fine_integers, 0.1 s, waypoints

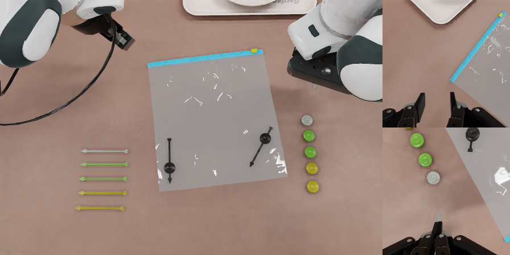R 417 -225 57, 0 -2 -100, 33 94 -2, 2. L 465 172 124, 23 -23 -95, -68 -74 1, 40. Camera -1 0 865, 35 3 -94, 3 -100 -2
41671,-22508,5736,5269,30915,-260,196,46525,17158,12362,27739,-10805,4577,3991

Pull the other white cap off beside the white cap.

42921,-26026,5417,9207,30021,-28,0,43976,10650,11038,27678,-10832,4951,3938
